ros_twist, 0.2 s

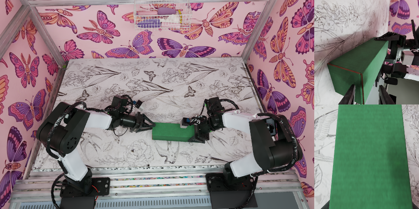R 221 -161 30, 8 59 -81, 99 -11 2, 67. L 247 22 71, -7 -91 -40, -7 -40 91, 34. Camera -156 9 877, 54 -2 -84, -4 -100 0

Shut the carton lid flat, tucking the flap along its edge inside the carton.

right_twist: {linear: {x: -0.002, y: -0.004, z: 0.004}, angular: {x: 0.00, y: 0.00, z: 0.00}}
right_gripper: {position: 0.063}
left_twist: {linear: {x: 0.007, y: 0.028, z: 0.002}, angular: {x: 0.07, y: 0.00, z: 0.04}}
left_gripper: {position: 0.034}
